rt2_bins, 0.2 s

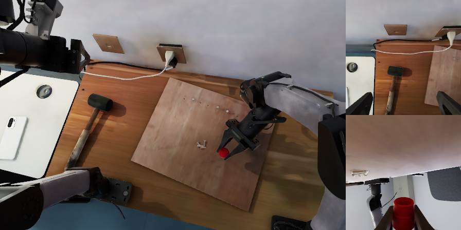R 173 -50 76, -67 49 -55, -63 -77 8, 27. L 279 354 324, 49 0 -87, 1 -100 0, 92. Camera 46 12 738, 31 16 -94, 21 -97 -10

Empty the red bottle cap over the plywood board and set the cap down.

0 133 116 127 114 109 129 188 128 128 128 128 128 128 0
